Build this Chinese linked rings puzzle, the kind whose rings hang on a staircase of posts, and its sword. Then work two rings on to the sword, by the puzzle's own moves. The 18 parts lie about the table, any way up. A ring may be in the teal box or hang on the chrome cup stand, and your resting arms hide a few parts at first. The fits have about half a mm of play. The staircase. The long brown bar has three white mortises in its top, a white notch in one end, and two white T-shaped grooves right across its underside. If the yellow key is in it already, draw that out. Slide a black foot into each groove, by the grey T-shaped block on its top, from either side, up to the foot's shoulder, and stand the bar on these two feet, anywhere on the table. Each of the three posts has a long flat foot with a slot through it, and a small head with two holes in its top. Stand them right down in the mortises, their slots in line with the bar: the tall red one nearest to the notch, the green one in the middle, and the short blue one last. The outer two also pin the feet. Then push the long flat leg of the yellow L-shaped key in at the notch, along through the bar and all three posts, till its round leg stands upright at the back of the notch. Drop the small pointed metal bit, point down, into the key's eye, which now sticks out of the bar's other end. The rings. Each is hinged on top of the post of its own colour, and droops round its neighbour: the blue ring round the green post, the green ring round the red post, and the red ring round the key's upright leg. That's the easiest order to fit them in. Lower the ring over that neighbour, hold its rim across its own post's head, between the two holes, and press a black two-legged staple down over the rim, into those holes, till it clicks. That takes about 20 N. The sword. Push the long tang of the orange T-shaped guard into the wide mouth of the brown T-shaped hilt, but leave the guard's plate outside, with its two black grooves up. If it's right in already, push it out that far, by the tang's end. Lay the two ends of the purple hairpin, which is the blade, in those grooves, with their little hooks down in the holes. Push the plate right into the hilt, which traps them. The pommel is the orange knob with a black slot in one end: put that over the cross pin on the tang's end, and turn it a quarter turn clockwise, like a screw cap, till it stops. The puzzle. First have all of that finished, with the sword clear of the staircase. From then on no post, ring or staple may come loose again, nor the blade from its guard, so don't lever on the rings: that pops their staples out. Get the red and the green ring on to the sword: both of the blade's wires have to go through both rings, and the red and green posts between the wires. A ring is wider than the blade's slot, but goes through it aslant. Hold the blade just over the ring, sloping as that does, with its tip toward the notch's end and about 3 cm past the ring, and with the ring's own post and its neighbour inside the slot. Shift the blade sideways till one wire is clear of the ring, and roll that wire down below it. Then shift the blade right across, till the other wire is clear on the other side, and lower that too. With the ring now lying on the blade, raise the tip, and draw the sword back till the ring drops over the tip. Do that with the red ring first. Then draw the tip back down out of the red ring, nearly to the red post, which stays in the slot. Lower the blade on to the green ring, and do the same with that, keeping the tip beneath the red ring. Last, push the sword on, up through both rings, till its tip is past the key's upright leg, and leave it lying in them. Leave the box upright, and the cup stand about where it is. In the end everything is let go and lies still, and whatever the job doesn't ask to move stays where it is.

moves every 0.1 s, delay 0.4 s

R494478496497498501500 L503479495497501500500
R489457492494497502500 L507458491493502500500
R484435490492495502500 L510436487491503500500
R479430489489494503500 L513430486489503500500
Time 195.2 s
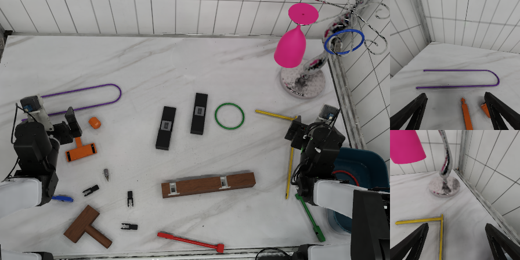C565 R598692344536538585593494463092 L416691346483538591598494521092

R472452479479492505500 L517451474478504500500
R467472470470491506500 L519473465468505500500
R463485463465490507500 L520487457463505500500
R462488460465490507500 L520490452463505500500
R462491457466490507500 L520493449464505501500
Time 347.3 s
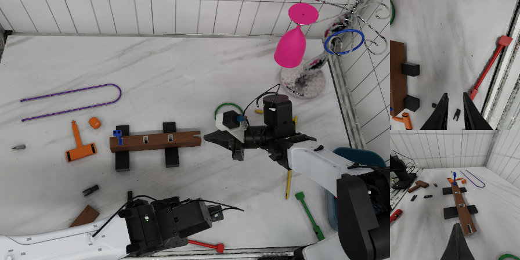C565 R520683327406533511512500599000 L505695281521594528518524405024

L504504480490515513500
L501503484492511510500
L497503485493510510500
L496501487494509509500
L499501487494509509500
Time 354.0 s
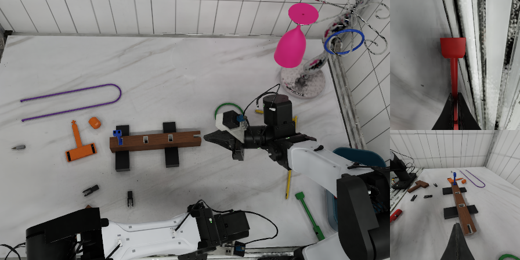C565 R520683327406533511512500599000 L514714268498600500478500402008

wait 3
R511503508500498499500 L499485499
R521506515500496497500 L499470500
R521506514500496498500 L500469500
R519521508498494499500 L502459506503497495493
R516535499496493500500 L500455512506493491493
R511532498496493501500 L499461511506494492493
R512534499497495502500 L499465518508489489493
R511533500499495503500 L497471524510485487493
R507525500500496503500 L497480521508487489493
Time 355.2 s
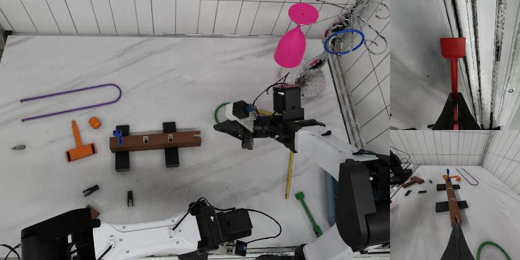C565 R527684334407535511511497599000 L514707268498600501478500402008

R504516497499497503500 L498479523510486487493
R500504495500497503500 L503478526512484484493
R499500495499498503500 L502476531514482481493
R499501495498498503500 L503473535516480479493
R499501495498499503500 L505471536516480477493
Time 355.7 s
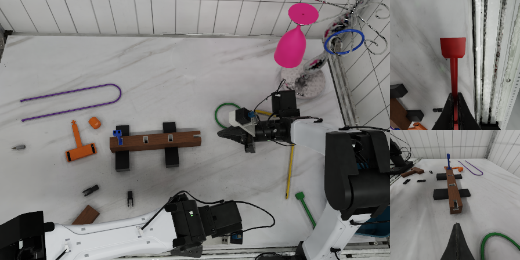C565 R531697336407536506507500600000 L511697273507599510489511401008

R500501496498499502500 L505472536517479477493
R500503497 L505472537517479477493
R500504497 L506471538517479476493
R501503498 L506470539517479475493
R501502498 L505469539518479475493
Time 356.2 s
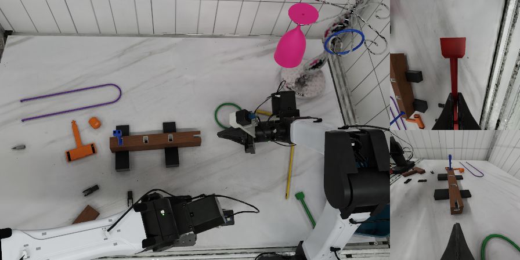C565 R531697336406534505505498600000 L508691282519594528510527404008

L505468539518479475493
L505467539519479474493
L504466539519479474493
L503465539519478473493
L503463539519478472493
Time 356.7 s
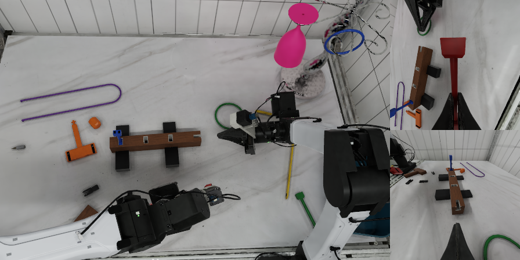C565 R531698335406533505505500600000 L505686293527583549535539415008

L502463540519478472493
L501462539520479472493
L500462539520479472493
L499464538520479472493
L498466537520478472493
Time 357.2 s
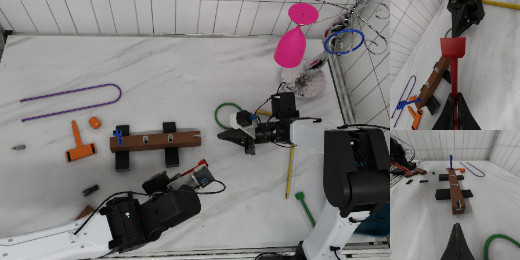C565 R531698335406533504505500600000 L503682304529566570560545433008

L497469536519478473493
L496469535519479473493
L494469535520479472493
L493469534520479472493
L491470533520479472493
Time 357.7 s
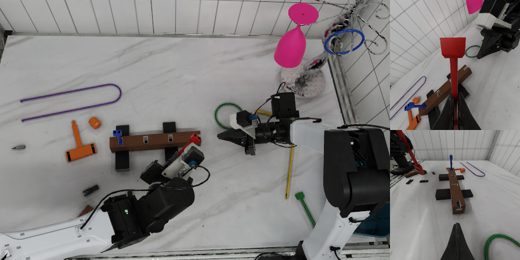C565 R531698335406533504505500600000 L501675316524543587581541458008

L490469532520479472493
L490471531520480472493
L491473531521480472493
L493480522518485475493
L493487513515490479493
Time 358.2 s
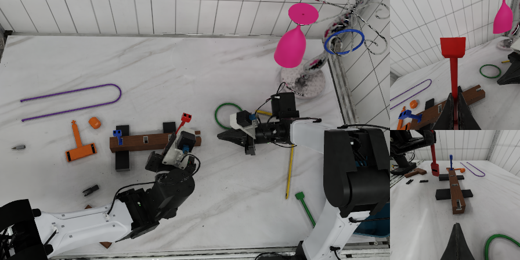C565 R531698335406533504505500600000 L499673327509522597595529485008

L493490506512494483493
L495488503509496486493
L495492502507497489493
L495495501505498491493
L496500501504498493493
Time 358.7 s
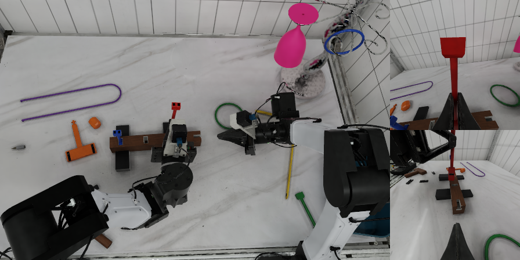C565 R531698335406533504505500600000 L496674335494505600599512505008

L496503501504499494493
L496505501503499494493
L496505500503499494493
L496501501503499494493
L496498501503499495493
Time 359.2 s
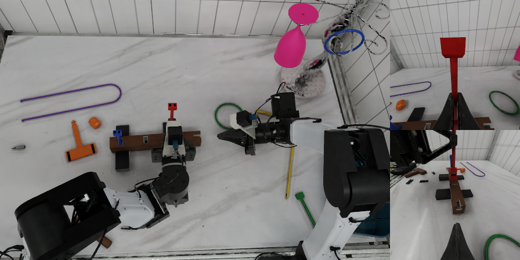C565 R531698335406533504505500600000 L496674336492501600600505508008

L496497501503499495493
L496496501503499495493
L496497501502499496493
L496498501502499496493
L497498501502499497493
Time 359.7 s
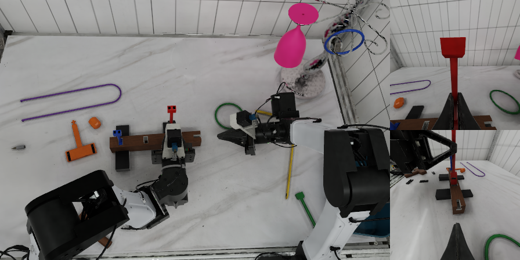C565 R531698335406533504505500600000 L496677336492500600600504508008

L498499500
hold
hold
hold
hold
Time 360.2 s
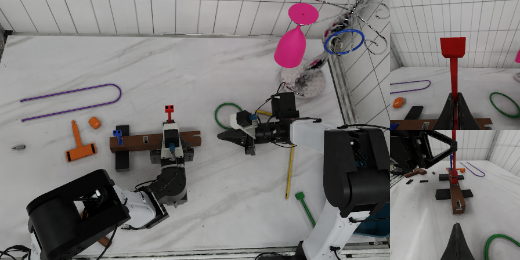C565 R531698335406533504505500600000 L495676336491499600600500509008

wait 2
L501502501
L502503501
L502504501
L502504502499500501493
L502502501
L502500501
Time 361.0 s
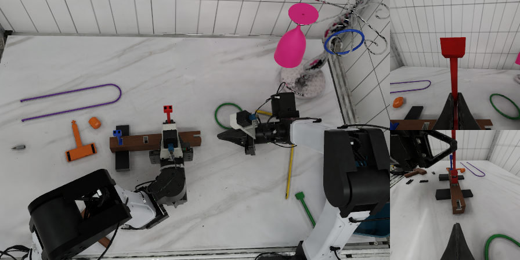C565 R531698335406533504505500600000 L494676336490498600600499510008

L502500501
L502500501
L502500501
L502500501
L502500501
L502499501
L502499501
L502499501
hold
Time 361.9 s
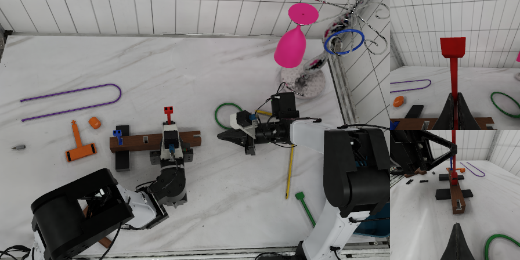C565 R531698335406533504505500600000 L495678336490499600600501510008

hold
hold
hold
L500502500
L500503500
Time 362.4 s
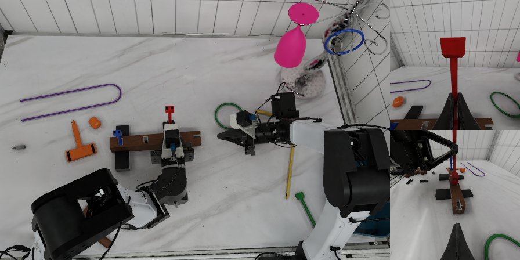C565 R531698335406533504505500600000 L495677336490499600600501510008

L500504500500500501493
L500504500
L500503500500500501493
L500504500
L500505500499500502493
L500505500
L499503500
L499503499
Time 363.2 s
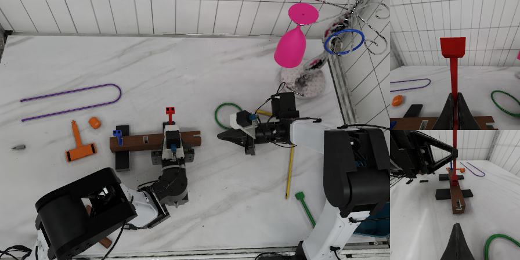C565 R531698335406533504505500600000 L495679336490499600600502510008

L499502499
L499502499
L499502499
L499502500
L500502499
L499503499
L499502500
L500502499
L499502499
L499502500
L499502500
L500502499
L499502499
L499502500
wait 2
L500503500
L500505500
L500507500500499500507
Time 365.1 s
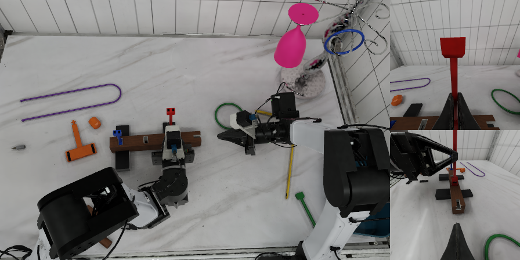C565 R531698335406533504505500600000 L495680336491500600600503509008

L500507500
L500508500501498500514
L500508500501498500505
L501506500502498498500
L502500500503498496500
L503496500504499494500
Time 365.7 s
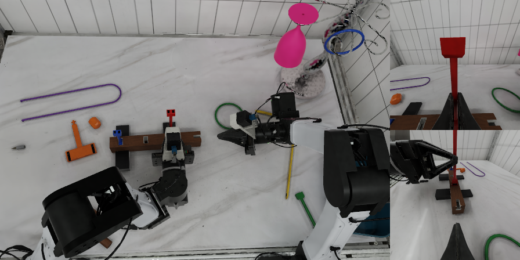C565 R531698335406533504505500600000 L495683336491500600599504509010

L502493501503499495500
L502492501503499495500
L502492501502499496500
L502492501502499496500
L502492501502499496500
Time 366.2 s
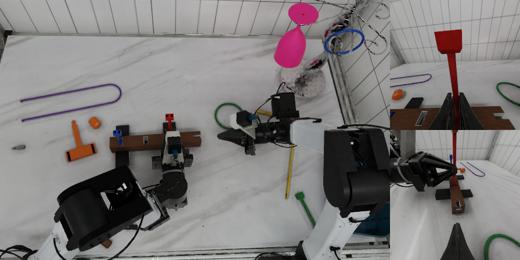C565 R531698335406533504505500600000 L495688336489501599599507511013

L502492501502499496500
L502493501502499496500
L502495500501500497500
L502497500
L502499499
L502499500
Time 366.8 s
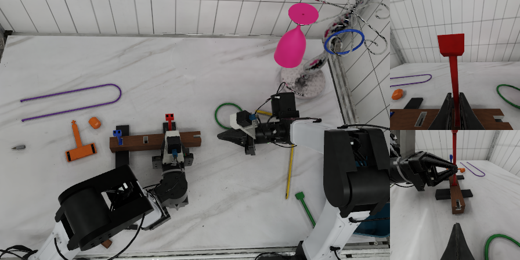C565 R531698335406533504505500600000 L494687336487500599599505513013

L502499499
L501499499
L501499500
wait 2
R508497501496507497500 L501499500500500501514
R516495501492513495500 L501499500500500501514
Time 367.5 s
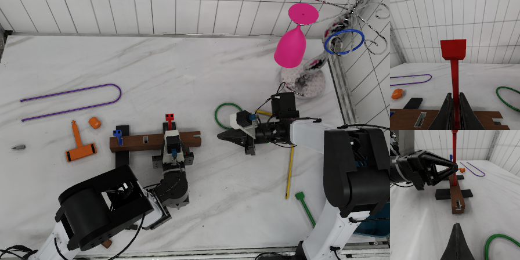C565 R531698335406533504505500600000 L494687336487499599599503513013

R523492501490519493514 L501498500500500501508
R525490505489522492505
R525493506488523491500 L501495492
R526495506487524491500 L502492484
R527498506486524491506 L501489478
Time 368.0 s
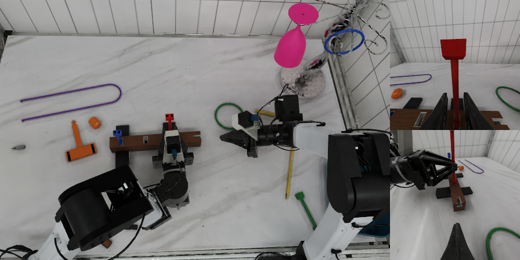C565 R534697334407536509511504599001 L495687336487499599599502513026

R528499505485525491506 L498489475
R528500504485525491507 L495489471
R528502501484525491505 L495488467
R529504500484525491505 L494491476
R530505500484525491500 L492494488501497500500
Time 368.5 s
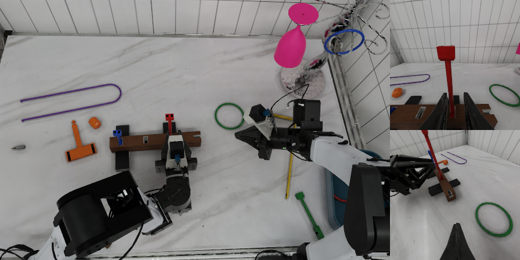C565 R544692334417549528539513591001 L498685332490499599599502510026

R530506500484525491505 L490498498500496500500
R530507499484526491500 L489501501500496500500
R531506500484526491500 L491501501500497500500
R531504502486526491500 L492501501
R532503504487526491505 L493501501
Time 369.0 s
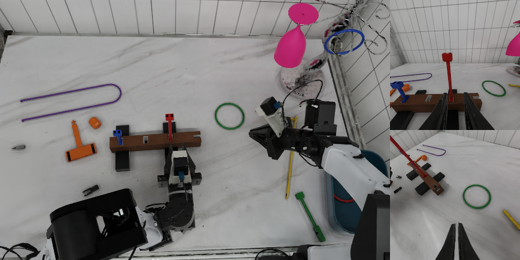C565 R553691334434563541564519574008 L500681322491499600600502509026

R532501505488526490505 L495500501
R533500505488526490505 L497500501
R533500505489526490500
R534501505489526490500
R534503504489526490500
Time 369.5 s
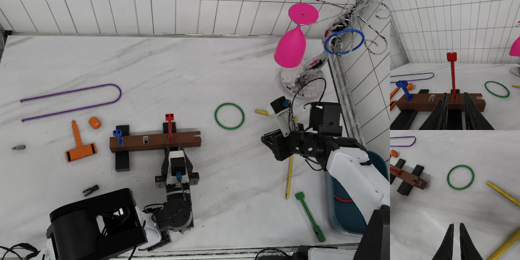C565 R563693332455578543585522549013 L497681322488498599599502512026

R534505504488526490500
R534508503487527490500
R532510502487525490500
R529510501489523491500
R526508501491520491500
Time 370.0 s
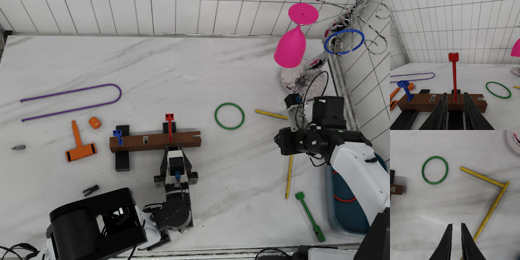C565 R573693332477588541597516520016 L497681322488498599599502513026

R519505502494514494500
R517504504495512494500
R515503505496511495500
R515504505496511495500
R515504505496511495500
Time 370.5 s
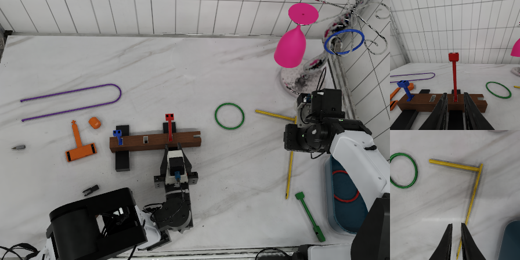C565 R581696332496595532600507494016 L497681322488498599599502513026

R515504505496511495500
R514503505496510495500
R511503505498507496500
R509502505499505497500
R507502505499504497500
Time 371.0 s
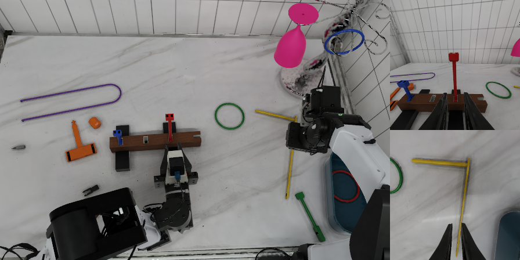C565 R584697331503596526599502483016 L497681322488498599599502513026

R506501505499503498500
R506501506500503498500
R505501506500502498500
R504501505
R503500504
